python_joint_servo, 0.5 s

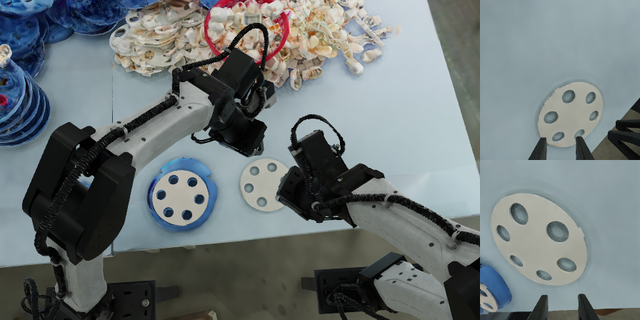R joints 28 76 28 -25 -13 64, 185 -115 51, 13 33 -93, -53 -77 -35, 26. L joints -39 119 84 -45 23 -5, 288 -54 82, -12 -41 -90, -56 -73 40, 25. Camera 34 -17 829, 29 -1 -96, -6 -100 -1
right.servo_j([0.496, 1.335, 0.484, -0.436, -0.234, 1.120])
right.gripper.move(0.026)
left.servo_j([-0.673, 2.069, 1.463, -0.793, 0.409, -0.082])
left.gripper.move(0.025)

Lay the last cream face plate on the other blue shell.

right.servo_j([0.485, 1.329, 0.466, -0.378, -0.167, 1.140])
right.gripper.move(0.025)
left.servo_j([-0.677, 2.134, 1.441, -0.866, 0.380, -0.058])
